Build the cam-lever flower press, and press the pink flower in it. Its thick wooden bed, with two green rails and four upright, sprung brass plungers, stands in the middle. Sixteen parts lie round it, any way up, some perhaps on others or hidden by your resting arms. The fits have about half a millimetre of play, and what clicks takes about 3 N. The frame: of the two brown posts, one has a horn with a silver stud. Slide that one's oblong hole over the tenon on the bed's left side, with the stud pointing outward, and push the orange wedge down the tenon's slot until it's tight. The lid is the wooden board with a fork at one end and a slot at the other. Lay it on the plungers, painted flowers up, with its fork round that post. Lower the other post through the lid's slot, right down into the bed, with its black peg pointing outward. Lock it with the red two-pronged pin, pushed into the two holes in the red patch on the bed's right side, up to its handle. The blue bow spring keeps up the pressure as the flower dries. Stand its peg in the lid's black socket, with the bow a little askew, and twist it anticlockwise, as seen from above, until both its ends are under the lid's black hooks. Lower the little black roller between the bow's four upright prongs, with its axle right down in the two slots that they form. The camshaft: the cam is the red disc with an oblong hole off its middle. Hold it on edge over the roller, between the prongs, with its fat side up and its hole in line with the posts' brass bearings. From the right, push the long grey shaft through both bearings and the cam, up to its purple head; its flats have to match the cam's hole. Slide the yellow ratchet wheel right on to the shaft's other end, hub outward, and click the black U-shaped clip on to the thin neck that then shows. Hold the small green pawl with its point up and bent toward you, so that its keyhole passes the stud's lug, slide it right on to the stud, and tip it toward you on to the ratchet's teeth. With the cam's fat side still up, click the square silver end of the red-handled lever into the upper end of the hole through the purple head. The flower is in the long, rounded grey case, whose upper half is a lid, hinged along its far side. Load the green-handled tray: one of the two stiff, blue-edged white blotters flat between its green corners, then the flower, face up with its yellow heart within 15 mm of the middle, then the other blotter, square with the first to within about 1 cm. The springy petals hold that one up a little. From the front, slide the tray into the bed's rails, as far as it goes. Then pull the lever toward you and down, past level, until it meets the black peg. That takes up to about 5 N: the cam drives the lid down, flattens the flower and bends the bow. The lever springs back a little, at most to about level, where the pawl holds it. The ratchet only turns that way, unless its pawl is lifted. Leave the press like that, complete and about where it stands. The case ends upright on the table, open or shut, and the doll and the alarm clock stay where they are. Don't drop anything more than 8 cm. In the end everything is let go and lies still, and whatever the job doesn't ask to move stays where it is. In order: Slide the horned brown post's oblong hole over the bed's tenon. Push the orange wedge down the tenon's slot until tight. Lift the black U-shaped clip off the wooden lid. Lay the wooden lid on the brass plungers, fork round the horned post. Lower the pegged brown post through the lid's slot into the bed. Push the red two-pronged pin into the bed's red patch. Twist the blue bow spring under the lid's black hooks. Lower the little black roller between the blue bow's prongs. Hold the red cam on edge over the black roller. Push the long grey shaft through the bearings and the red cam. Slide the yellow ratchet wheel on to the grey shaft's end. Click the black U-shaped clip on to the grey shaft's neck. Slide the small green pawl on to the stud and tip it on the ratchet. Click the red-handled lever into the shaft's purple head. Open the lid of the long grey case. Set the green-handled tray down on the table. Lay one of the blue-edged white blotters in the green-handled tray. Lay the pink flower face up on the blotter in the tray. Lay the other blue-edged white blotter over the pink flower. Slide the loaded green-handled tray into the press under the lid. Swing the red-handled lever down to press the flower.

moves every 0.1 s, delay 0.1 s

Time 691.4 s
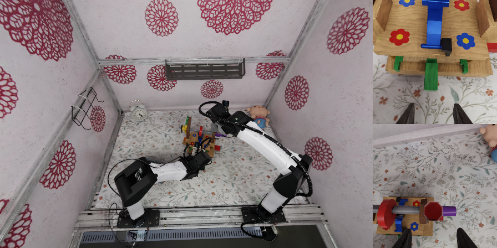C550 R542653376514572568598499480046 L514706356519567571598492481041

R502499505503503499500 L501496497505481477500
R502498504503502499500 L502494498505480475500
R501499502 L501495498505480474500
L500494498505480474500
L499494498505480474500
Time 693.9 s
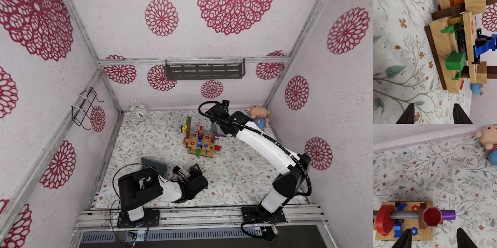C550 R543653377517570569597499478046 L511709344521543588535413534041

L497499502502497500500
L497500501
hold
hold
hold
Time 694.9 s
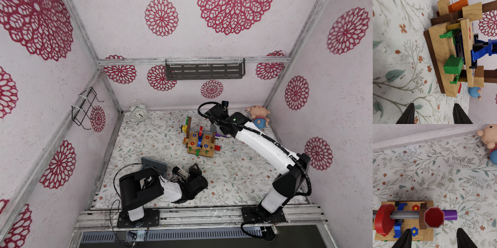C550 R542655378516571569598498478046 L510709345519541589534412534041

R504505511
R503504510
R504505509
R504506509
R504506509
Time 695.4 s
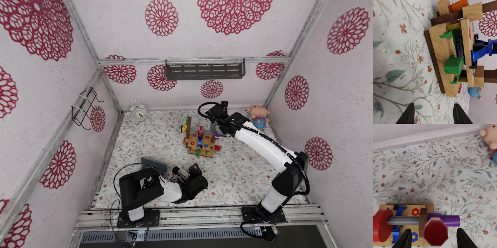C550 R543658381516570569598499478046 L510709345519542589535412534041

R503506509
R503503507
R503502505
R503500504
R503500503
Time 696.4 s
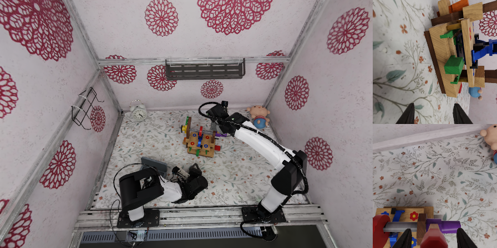C550 R544659383516570569598499478045 L510709344519542589535412534041

hold
R500500500500500500495
R500500500500500500495
R500500500500500500494
R500500500500500500494
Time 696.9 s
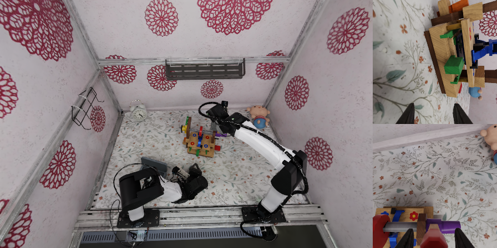C550 R544659383516570569598499479040 L510709345519542589535412534041

R500500500500500500494
R500500500500500500494
R500500500500500500494
R500500500500500500494
R500500500500500500494
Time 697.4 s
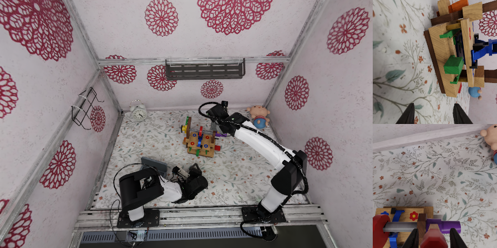C550 R544659383516570569598499479029 L510709345519542589535412534041

R500500500500500500494
R500500500500500500494
R500500500500500500494
R500500500500500500494
R500500500500500500494
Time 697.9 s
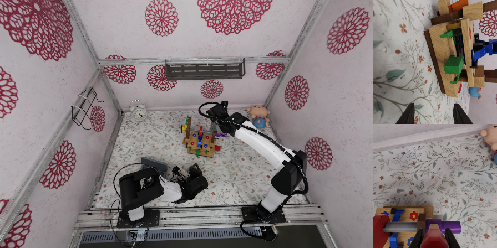C550 R544659383516570569598499479020 L510709344519542589535412534041

R500500500500500500495
R500500500500500500495
R500500500500500500507
hold
hold
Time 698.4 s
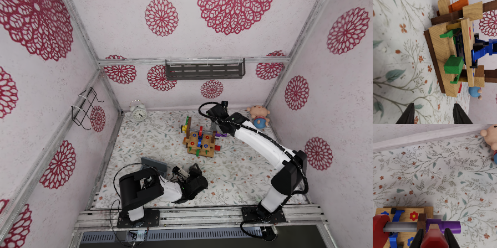C550 R544659383516570569598499479020 L510709344519542589535412534041

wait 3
R497501492
R493502483498500500500
R493505476
R493508470496500501500
R493511466495500502500
R493514464493499502500
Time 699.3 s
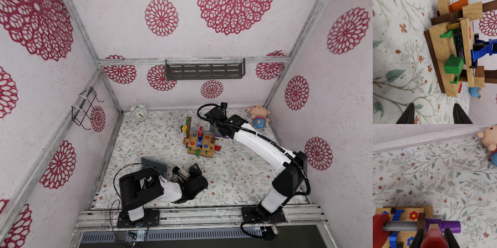C550 R543659380518568571597498476020 L510709344519542589535412534041

R492519463492498502500
R492523462490498502500
R492527463489498502500
R492531465489498502500
R493535466488498502500
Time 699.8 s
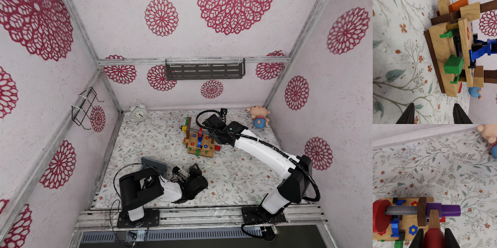C550 R541662372517568571597500477020 L510709344519542589535412534041

R493538467488498502500
R494537471489499502500
R495538474490499502500
R496534480493500502500
R497532484494500502500
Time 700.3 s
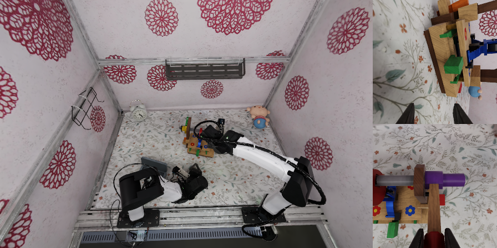C550 R539674364516573566598498478020 L510709344519542589535412534041

R498532487495500502500
R498533488495500501500
R499533491496500501500
R501532494496500501500
R501531496496500501500
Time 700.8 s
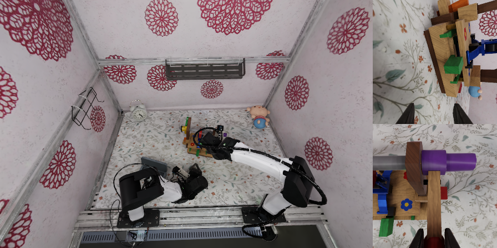C550 R539683362515574566598499478020 L510709344519542589535412534041

R501530497495500500500
R500527497495500500500
R500525498495500500500
R500523498495499500500
R501523498495499500500
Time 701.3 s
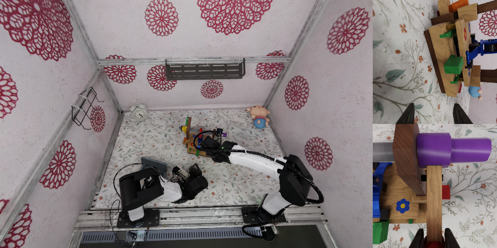C550 R539690364515573566597500477020 L510709344519542589535412534041

R501522498495499499500
R501521498495499499500
R501519497495499499500
R501519497495499499500
R501518498495499500500
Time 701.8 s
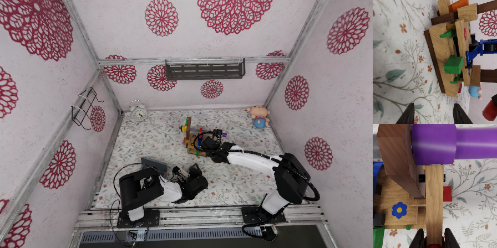C550 R539693365516573566597500477020 L510709344519542589535412534041

R501519498495499500500
R501519498495499499500
R501517498495499499500
R501517498495499499500
R501517498495499499500
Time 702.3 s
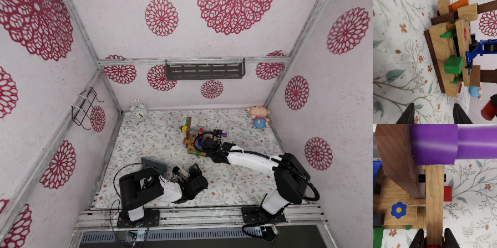C550 R539694365515573566597500477020 L510709344519542589535412534041

R501517498495499499500
R501517498495499500500
R501517498495499500500
R501517498495499499500
R502517498495499499500
R502516498495499499500
R501517498495499499500
R501516498495499499500
R502513499496499499490
R501510500497499499490
R501506502
R501503502498500500490
R501500503499500500490
R501497504500500500490
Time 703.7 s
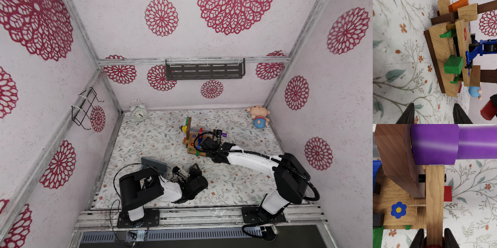C550 R539694365515573566597500477020 L510709344519542589535412534041

R501497504500500500526
R501497504500500500526
R501497504500500500518
R498497502
R497496501
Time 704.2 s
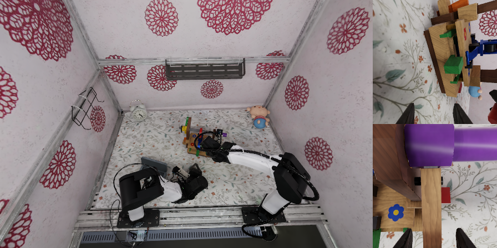C550 R540694366516574566597499477044 L510709344519542589535412534041

R498496501
R499496501
R500498500
R497491491
R495483483
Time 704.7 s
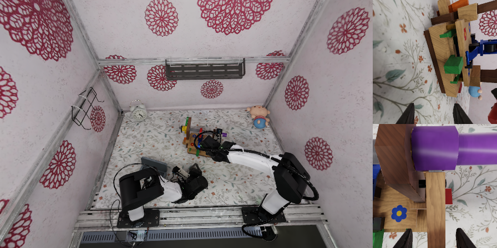C550 R539693366515573566597500477044 L510709344519542589535412534041

R495475476
R496468472
R500465472
R504466473502503500500
R508477481502504499500
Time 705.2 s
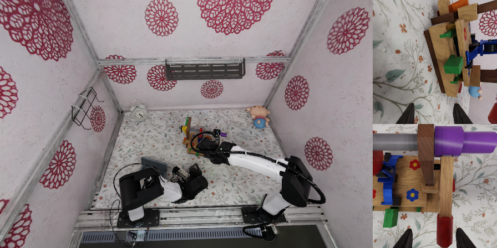C550 R534683357512574566598501481044 L510709344519542589535412534041

R510487488501504499500
R511493495501504499500
R509494497502503499500
R507493499503503500500
R506492499503502500500
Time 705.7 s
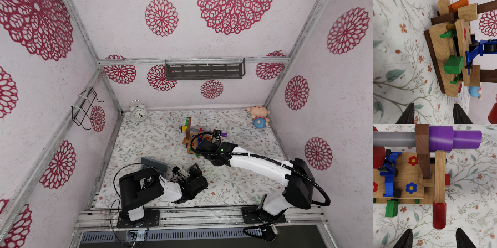C550 R536682355515575565598499479044 L510709344519542589535412534041

R505493499503502501500
R503495499
R502498500
R501502499
R500503499
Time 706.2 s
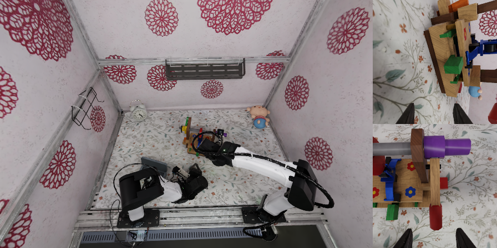C550 R537679355515573567597501477044 L510709344519542589535412534041

R500503499
R500503499
R500503499
R500503499
R500503499
R500502500
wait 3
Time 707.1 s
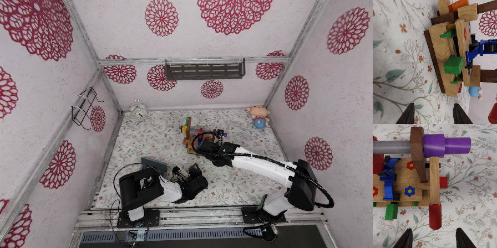C550 R537680355515573567597500477044 L510709344519542589535412534041

hold
hold
hold
hold
hold
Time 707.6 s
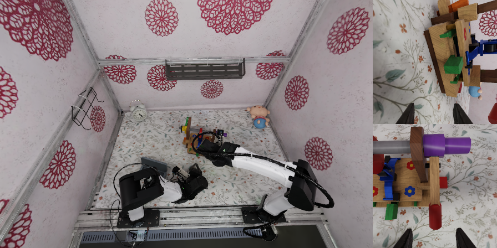C550 R537680355515573567597500477044 L510709344519542589535412534041

hold
hold
hold
hold
hold
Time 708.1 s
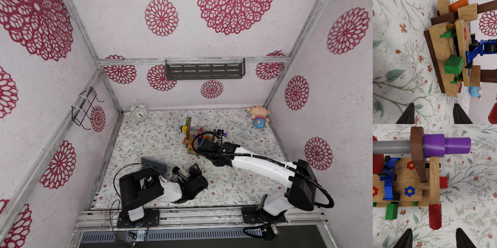C550 R537680355515573567597500477044 L510709344519542589535412534041

done
